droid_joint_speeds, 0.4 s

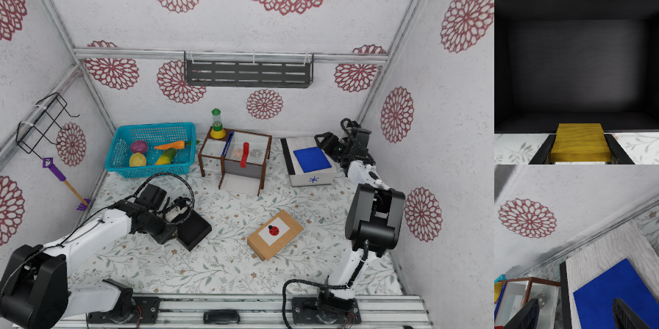R joints -15 108 79 -2 -31 31, 535 -355 197, 85 32 -43, -6 -74 -67, 63. L joints -19 75 41 -41 8 20, 230 200 60, 22 -21 -95, -66 -75 2, 40. Camera -147 -51 881, 64 -1 -77, 0 -100 2

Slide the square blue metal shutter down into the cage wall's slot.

[0.20, 0.51, 0.91, -0.78, 0.34, -0.81, 0.30, 0.00, -0.06, 0.11, -0.15, 0.00, 0.00, 0.73]
